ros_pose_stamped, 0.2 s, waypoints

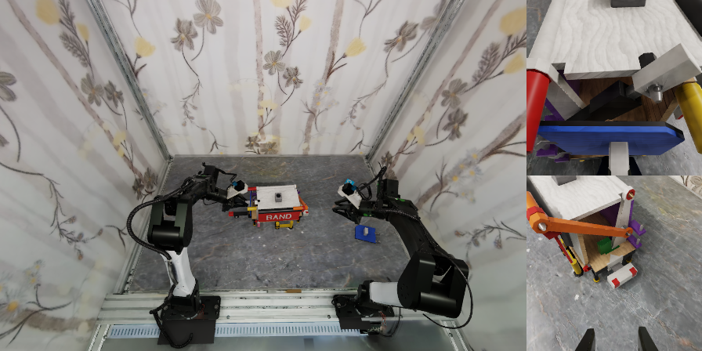R 309 -237 176, 41 71 -58, 87 -50 1, 30. L 364 124 117, -2 -86 -51, -100 2 1, 12. Camera -127 63 893, 64 -2 -77, -1 -100 1
right_pose: {position: {x: 0.3091, y: -0.2372, z: 0.1757}, orientation: {x: -0.767, y: -0.447, z: -0.400, w: 0.227}}
right_gripper: {position: 0.0305}
left_pose: {position: {x: 0.3635, y: 0.1244, z: 0.1173}, orientation: {x: 0.610, y: -0.617, z: 0.347, w: 0.356}}
left_gripper: {position: 0.0118}

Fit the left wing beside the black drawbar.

right_pose: {position: {x: 0.3092, y: -0.2372, z: 0.1757}, orientation: {x: -0.767, y: -0.447, z: -0.400, w: 0.227}}
right_gripper: {position: 0.0304}
left_pose: {position: {x: 0.3642, y: 0.1254, z: 0.1111}, orientation: {x: 0.610, y: -0.619, z: 0.347, w: 0.352}}
left_gripper: {position: 0.0000}
